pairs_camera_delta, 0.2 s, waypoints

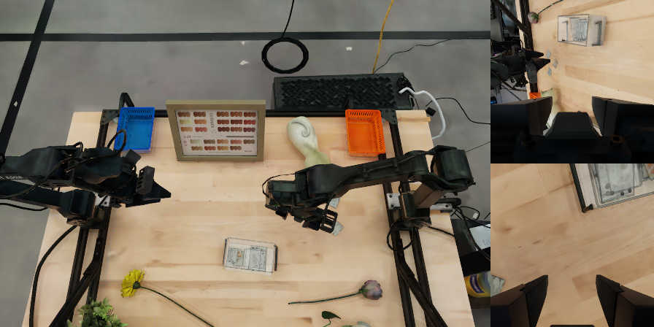R 135 157 962, -10 50 86, -93 -36 10, 46. L -199 79 834, 76 30 57, -65 28 71, 45. Camera 1047, -1 -40 -91

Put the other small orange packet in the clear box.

R: position x=+27 y=-8 z=+15 rotation rx=-0.5 ry=+0.1 rz=+0.4 grip=-1 | L: position x=+1 y=+0 z=+0 rotation rx=+0.0 ry=-0.1 rz=-0.2 grip=+1
